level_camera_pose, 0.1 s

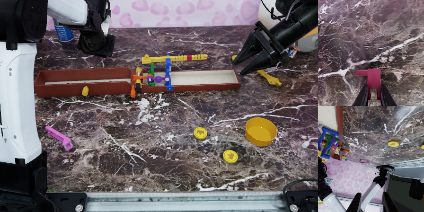R 187 384 500, -75 64 -16, 38 23 -89, 27. L -203 499 734, -9 81 58, 97 19 -12, 18. Camera 540, -2 72 70, 100 2 0
R547596375425564484538523411027 L449625433491581558597519488018

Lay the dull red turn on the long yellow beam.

R546595372423561479538517409028 L460614435508570571592522468012
